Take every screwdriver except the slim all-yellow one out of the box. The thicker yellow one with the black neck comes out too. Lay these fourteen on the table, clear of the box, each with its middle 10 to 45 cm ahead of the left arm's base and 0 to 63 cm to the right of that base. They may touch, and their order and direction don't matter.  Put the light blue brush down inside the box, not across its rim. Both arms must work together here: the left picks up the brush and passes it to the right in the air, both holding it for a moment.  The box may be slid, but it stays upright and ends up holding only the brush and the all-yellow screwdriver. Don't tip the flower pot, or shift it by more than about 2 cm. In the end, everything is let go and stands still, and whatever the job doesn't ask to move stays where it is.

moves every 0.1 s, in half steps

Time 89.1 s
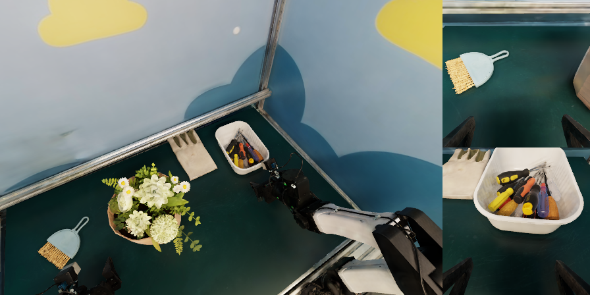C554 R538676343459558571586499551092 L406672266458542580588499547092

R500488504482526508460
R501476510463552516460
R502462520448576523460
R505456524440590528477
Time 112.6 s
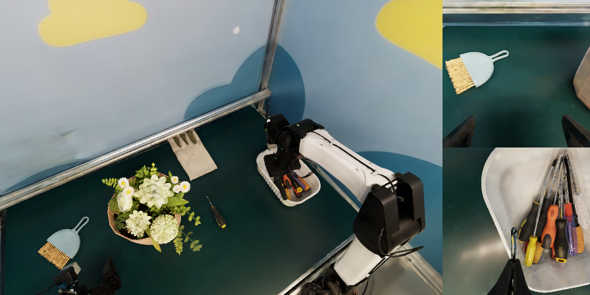C554 R548664338502600507596497527003 L406672266458542580588499547092

R455478442507424508497
R470478476507454508497
R482480499507478508497
R488484500505490507497
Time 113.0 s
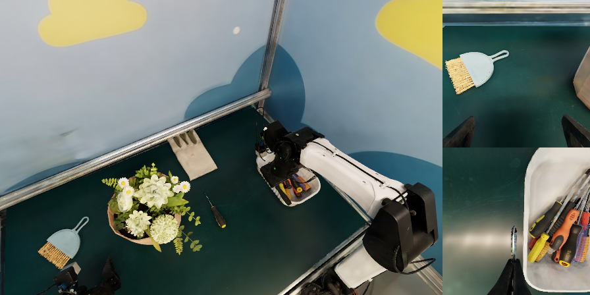C554 R545663334499600508587497550003 L406672266458542580588499547092

R492484498503494506497
R493484496503496506497
R495484497501498505497
R497488498
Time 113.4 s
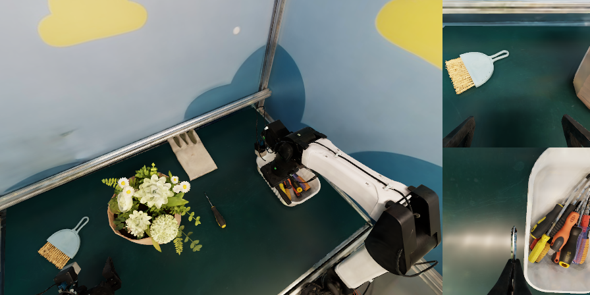C554 R544662333497600509586498552003 L406672266458542580588499547092

R498494499
hold
hold
hold
R462504494
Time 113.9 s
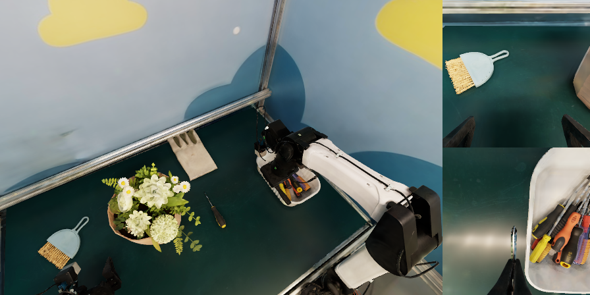C554 R543662333495599509586499552003 L406672266458542580588499547092

R425508487498502503497
R374518478495502504497
R344532474491506504497
R331542472488510505497
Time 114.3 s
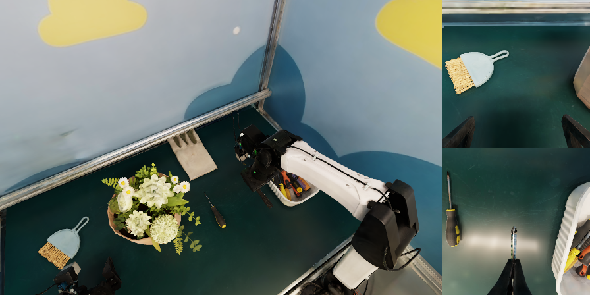C554 R527662330493599509583501555003 L406672266458542580588499547092

R331542469486514504497
R364564475489516503497
R394588480490516501497
R447614488491514499497
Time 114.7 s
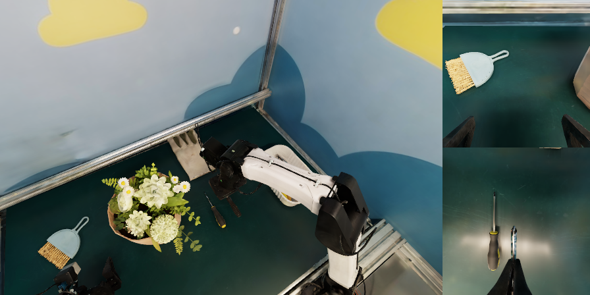C554 R503669325490599504584506554003 L406672266458542580588499547092

R475626499496512500497
R490614506500508500497
R491598508
R488566514
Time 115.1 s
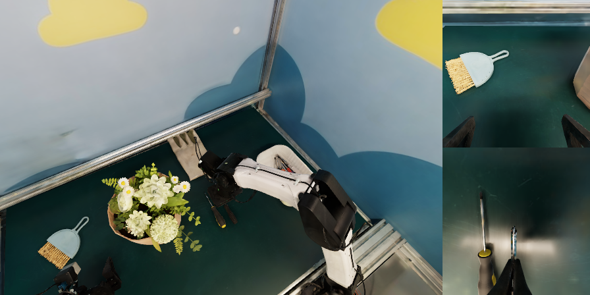C554 R501685324491600502586507551003 L406672266458542580588499547092

R491544511
R496532507
R501530503
R505530499498504496537
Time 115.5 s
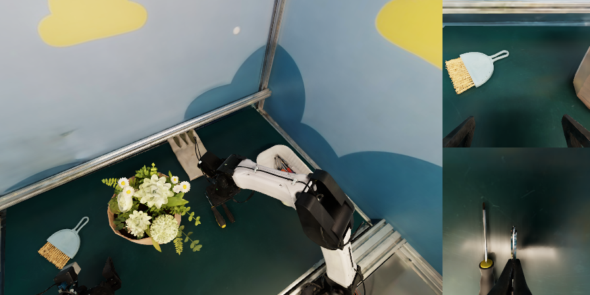C554 R499686325488599504586508551009 L406672266458542580588499547092

R508532498496504495537
R506494497496504495525
R504452498
R503390499
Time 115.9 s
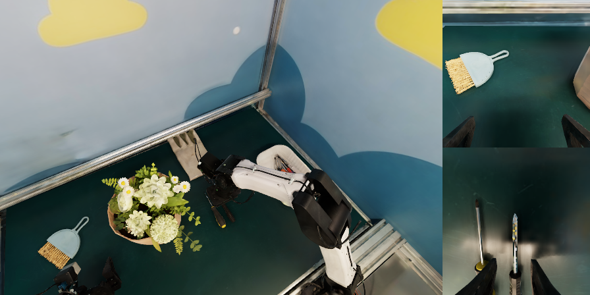C554 R500686324491600502586507550039 L406672266458542580588499547092

R503342502
R550344506504502498494
R601360505505506496494
R656412507503508490500
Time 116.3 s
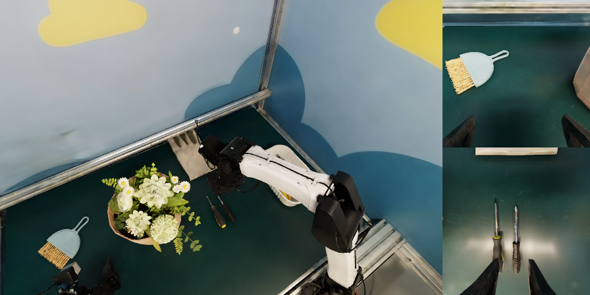C554 R501668326488599504587508549034 L406672266458542580588499547092

R681456514504510486500
R684490516505506484500
R674498522508504486500
R665492526512500491500
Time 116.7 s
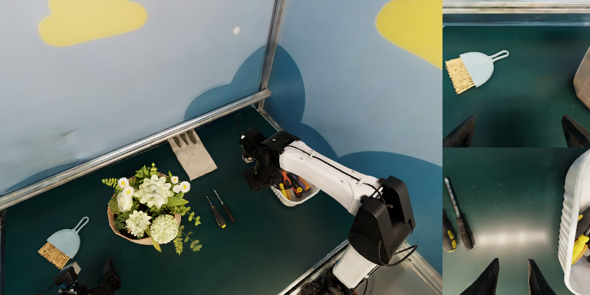C554 R534666329497600502592502539034 L406672266458542580588499547092

R661486533517500494500
R660484535518498492500
R657488535518498492500
R637490531517496491500
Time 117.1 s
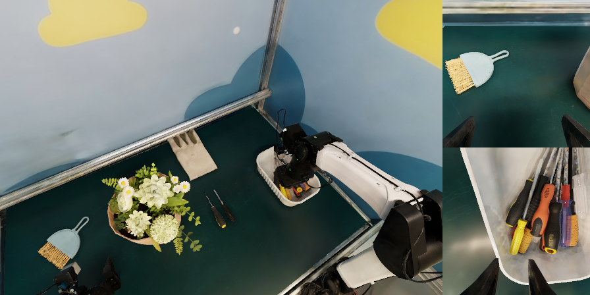C554 R558666333500600506594498533034 L406672266458542580588499547092

R618490527514494492500
R568486518513490494500
R532484512509488496500
R509482505508488498500
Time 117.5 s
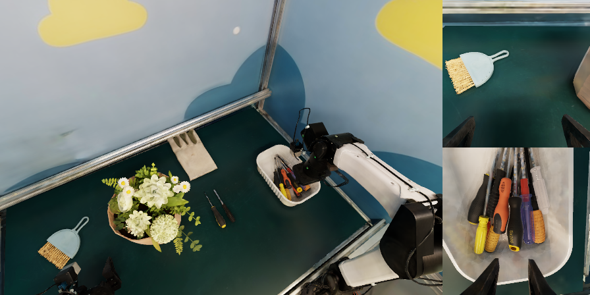C554 R573667336503600509595494532034 L406672266458542580588499547092

R502482501508492498500
R502482501507494500500
R502482501507496500500
R502484501505498499500
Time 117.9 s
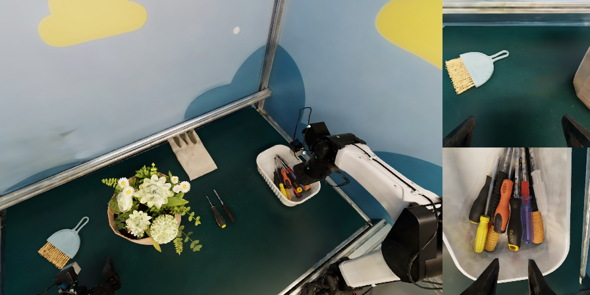C554 R573666336503599512594493535034 L406672266458542580588499547092

R502492501
hold
hold
hold
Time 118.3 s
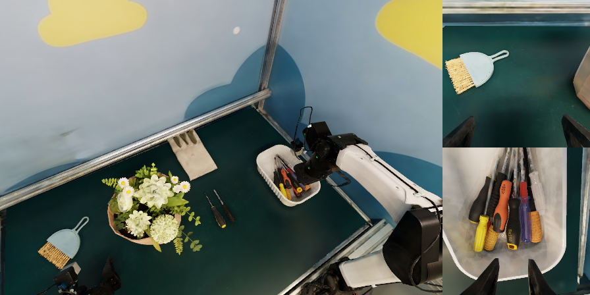C554 R573665336503599513593492535034 L406672266458542580588499547092

hold
R499530497
R499562495500506500500
R499570495
R496558502
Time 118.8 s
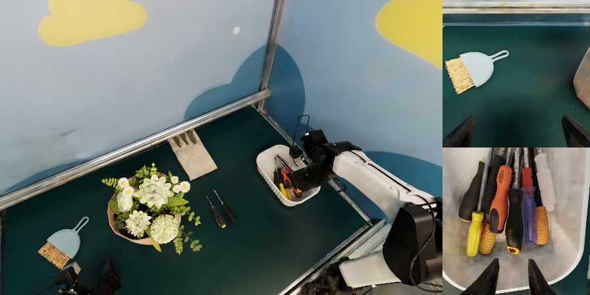C554 R574672333504599510594493534034 L406672266458542580588499547092

R493540517
R493540517
R497546510
R497550505
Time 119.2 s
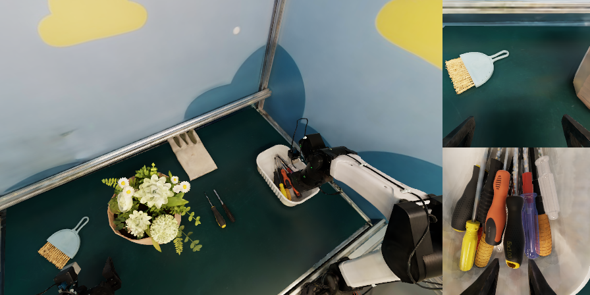C554 R574677335504599513594492533034 L406672266458542580588499547092

R497538505
R497526505
R497516505
R497516501
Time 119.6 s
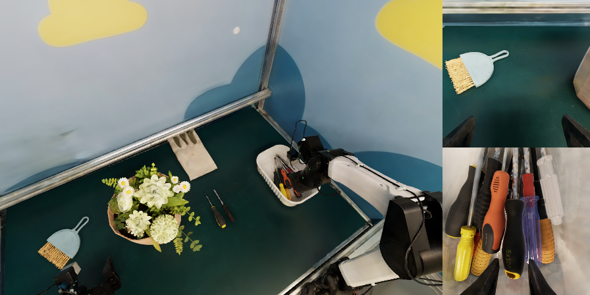C554 R574679336504599514594492533034 L406672266458542580588499547092

R498516499
R499516497
R499514497
R499510497
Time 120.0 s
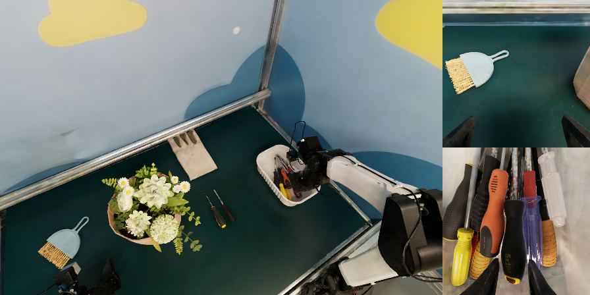C554 R574681336504599513594492533034 L406672266458542580588499547092

R498504499
hold
hold
R498502499497498501493
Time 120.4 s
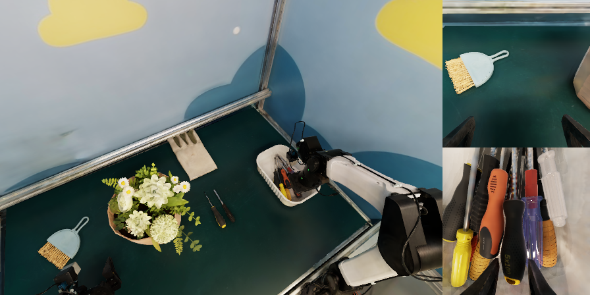C554 R574681336504599513594492532032 L406672266458542580588499547092

R498500499497498501493
R498500499499498502486
R498496499502498501486
R498476499502498501486
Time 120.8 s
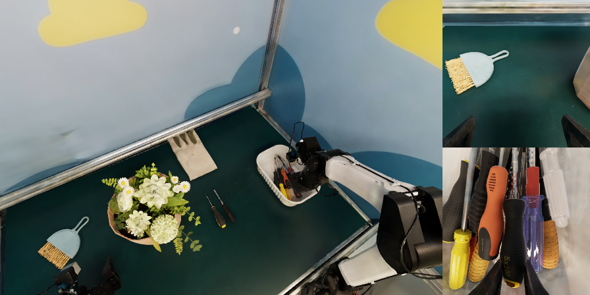C554 R574682335504599512594492532025 L406672266458542580588499547092

R498456499502500501493
R496426500502500501493
R493398505504500500493
R471380497505494503490
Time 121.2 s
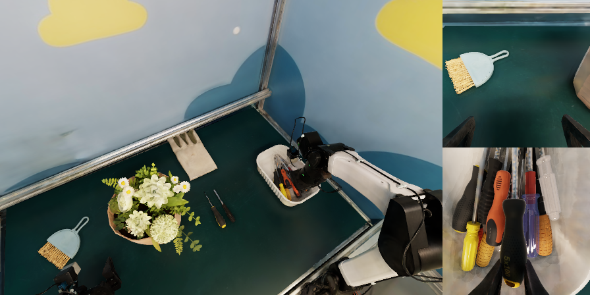C554 R573677335505599510594492533025 L406672266458542580588499547092

R455378481502490504490
R420416454498480508490
R396452436492474509490
R394480432492474509490
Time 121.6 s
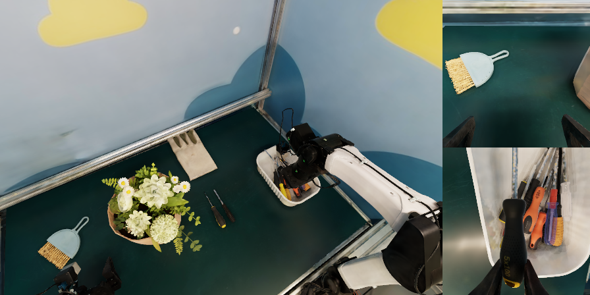C554 R561663333501599513590494543025 L406672266458542580588499547092

R401486443494478510490
R445486468499490509490
R476484486500498507490
R497484498501504505490
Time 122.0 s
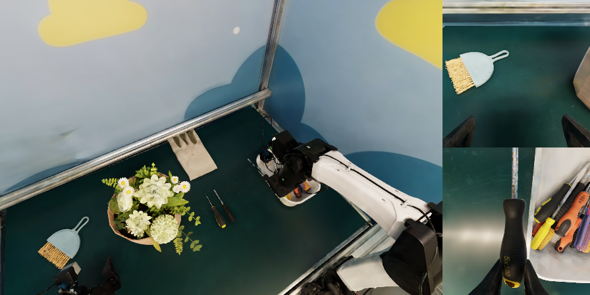C554 R549664325497600508584498554024 L406672266458542580588499547092

R502484501502504504490
R501484503504504505490
R501484503504504505490
R501484503504504505490
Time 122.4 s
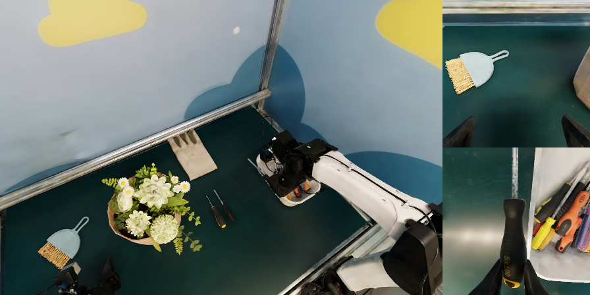C554 R548663325496600509584499554024 L406672266458542580588499547092

R501486503
R501492503
R501496503
hold
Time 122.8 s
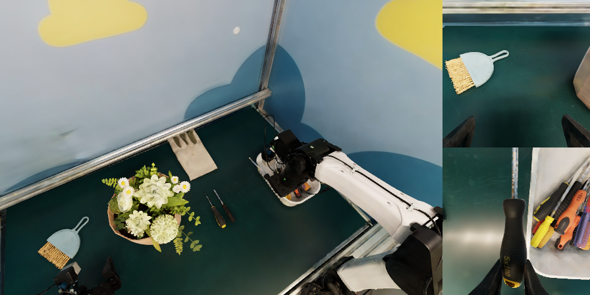C554 R549662325495599509585499552024 L406672266458542580588499547092

hold
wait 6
R486502469
R471504435503500502490
R452510387504500505490
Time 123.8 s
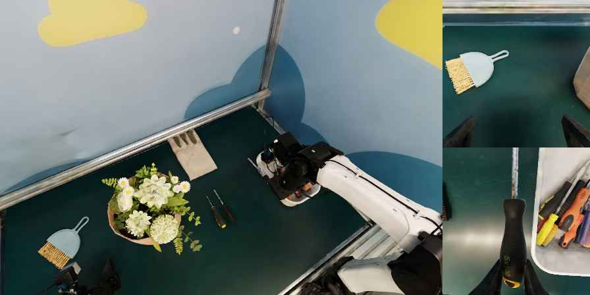C554 R546661320493599511585500553024 L406672266458542580588499547092

R441518355504502505490
R437522346503508506490
R437524348504514505490
R439526354504518505490
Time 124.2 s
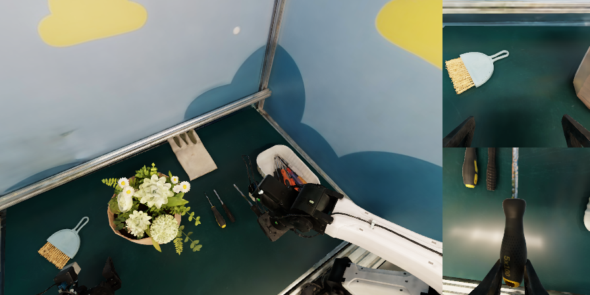C554 R536661296488599512581503558024 L406672266458542580588499547092

R441528358507522504490
R442528360509524505490
R443526363510526506490
R439526366512528507490
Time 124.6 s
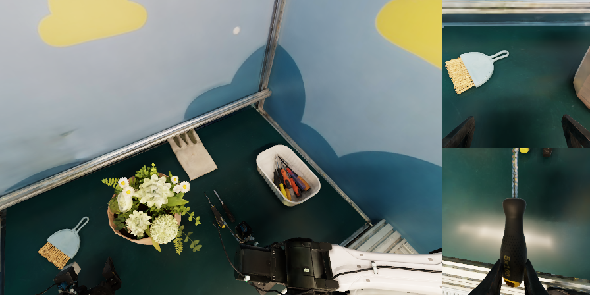C554 R524664266485598513580504560024 L406672266458542580588499547092

R434526370512528507490
R437546397512528511490
R446570422511526513490
R468598468511522509490
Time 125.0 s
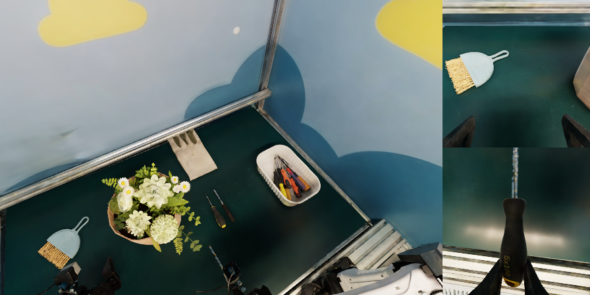C554 R515670246483597516583506555024 L406672266458542580588499547092

R484618495511516504490
R494608510510510503490
R494588510509506505490
R490554506508502507490
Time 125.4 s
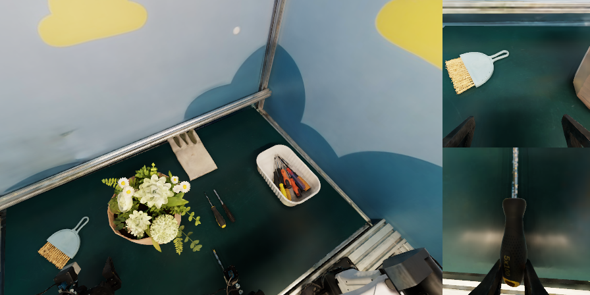C554 R515684246484597517586505551024 L406672266458542580588499547092

R492534507509502505490
R497522510511502502490
R506520513513500498490
R511522513512500495514
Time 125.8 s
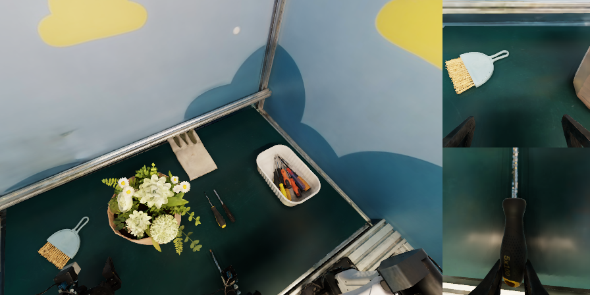C554 R512685245481597517586508550024 L406672266458542580588499547092

R512522511512500495510
R513480510509500496507
R512436507506500497500
R511376513
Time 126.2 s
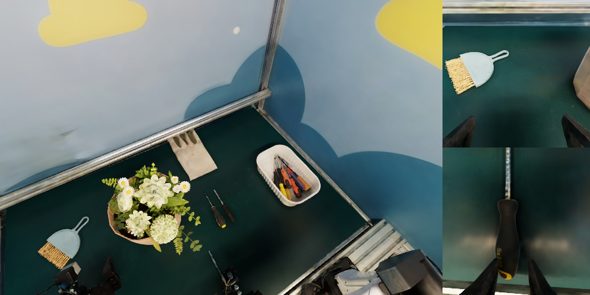C554 R513685246483596521586504550035 L406672266458542580588499547092

R510328519
R540356571499506497493
R578408621500510488493
R611470664500512477495
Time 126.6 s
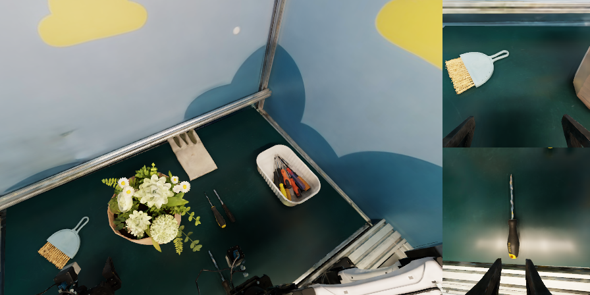C554 R515661258478595522590511543028 L406672266458542580588499547092

R616502659495508476500
R607512647491500479500
R595510640487496486500
R584508639487492490500
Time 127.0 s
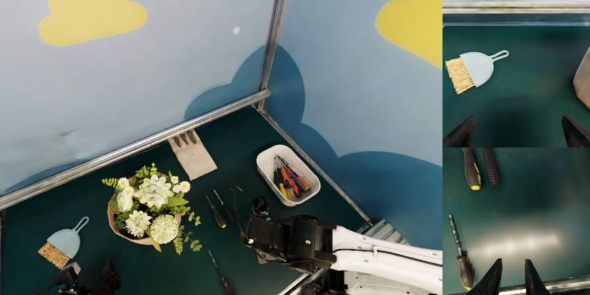C554 R533662287491597522596502529027 L406672266458542580588499547092

R577506635487490495500
R570506635489488496500
R562508640489488498500
R552500650492488502500
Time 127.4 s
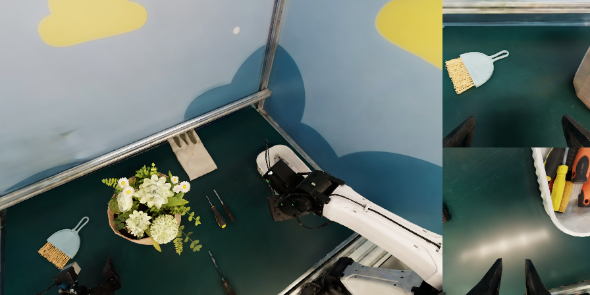C554 R549665311500599515598497521027 L406672266458542580588499547092

R550494658494490506500
R550492661497492505500
R555494661497494505500
R549494639497494505500
